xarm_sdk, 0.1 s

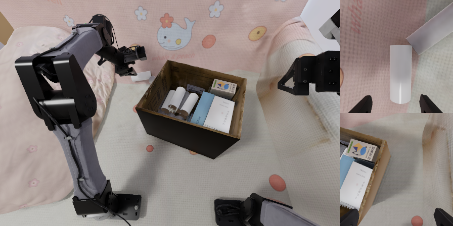R 270 -266 327, 49 0 -87, 0 -100 0, 92. L 543 218 109, 38 -37 -85, -92 -22 -32, 58. Camera 50 19 565, 49 4 -87, 5 -100 -1
right.set_servo_cartesian([270.3, -265.6, 326.6, -179.7, -29.3, 0.0])
right.set_gripper_position(850)
left.set_servo_cartesian([542.6, 218.0, 109.0, -159.2, -25.1, -86.0])
left.set_gripper_position(532)

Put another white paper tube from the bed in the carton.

right.set_servo_cartesian([270.2, -265.5, 326.7, -179.7, -29.3, 0.0])
left.set_servo_cartesian([541.0, 214.4, 97.7, -160.6, -26.1, -86.3])
left.set_gripper_position(538)
